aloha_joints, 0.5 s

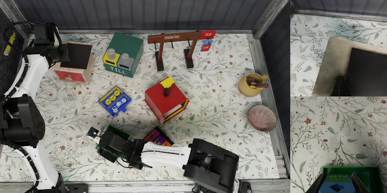R joints 69 114 64 5 5 5, 186 156 45, 32 62 -72, 89 -46 -1, 41. L joints 3 122 101 -34 -3 -3, 551 344 124, 58 8 -81, 12 -99 -1, 0. Camera 1 2 928, 40 -1 -92, -1 -100 1
[0.048, 2.121, 1.770, -0.591, -0.050, -0.052, 0.00, 1.197, 1.990, 1.109, 0.081, 0.090, 0.083, 0.45]

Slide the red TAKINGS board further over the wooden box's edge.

[0.046, 2.116, 1.764, -0.581, -0.028, -0.038, 0.00, 1.202, 2.021, 1.101, 0.023, 0.095, 0.092, 0.48]
